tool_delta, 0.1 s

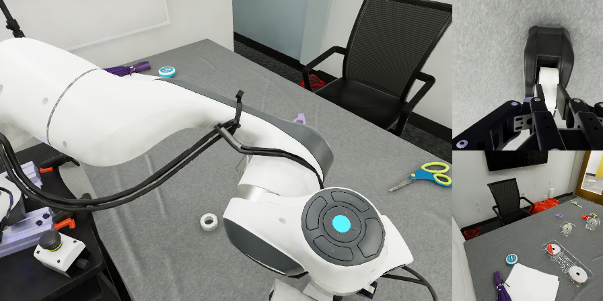R 171 545 224, 25 94 24, -81 7 58, 20. Camera 632, -4 68 73, 100 5 0

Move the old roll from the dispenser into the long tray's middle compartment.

R488498460500500500480
